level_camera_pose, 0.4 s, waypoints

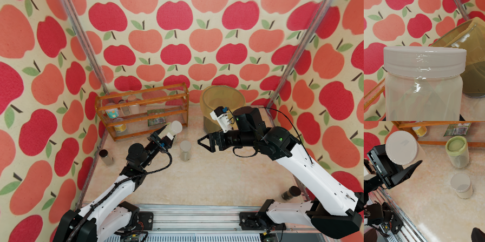R 103 523 356, -71 60 38, 69 44 58, 95. L -58 587 441, 61 -11 79, 67 60 -43, 54. Camera 883, 0 76 65, 100 0 0
R526631339429560538569544558095 L486647360561489579567560457054

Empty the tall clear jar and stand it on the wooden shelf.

R523630349435562544572534560096 L472640367548482586580550466036
